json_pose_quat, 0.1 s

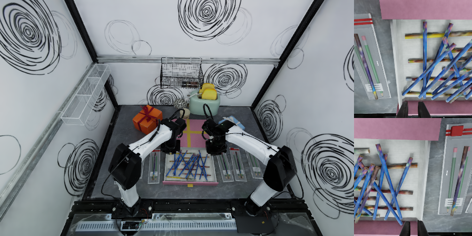R 252 -124 127, -1 0 -100, 0 -100 0, 11. L 257 114 131, 0 0 -100, -3 -100 0, 11. Camera -117 97 884, 64 -2 -77, -1 -100 2
{"right": {"position": [0.252, -0.124, 0.127], "rotation": [0.002, -1.000, -0.002, 0.003], "gripper": 0.011}, "left": {"position": [0.257, 0.114, 0.131], "rotation": [0.000, 1.000, -0.016, -0.002], "gripper": 0.011}}

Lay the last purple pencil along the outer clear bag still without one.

{"right": {"position": [0.253, -0.116, 0.131], "rotation": [-0.003, -1.000, 0.020, 0.003], "gripper": 0.010}, "left": {"gripper": 0.010}}
